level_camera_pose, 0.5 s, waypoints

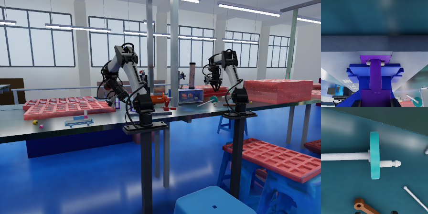R 463 167 1672, 11 99 10, 74 -15 66, 27. L -200 215 1286, 59 80 10, -17 0 99, 27. Camera 288, 0 18 98, 100 0 0
R616542668511599510574485566027 L450554571559580510483500599027

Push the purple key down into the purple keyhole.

R616542668511599509574485566027 L450558571557581509483502598000
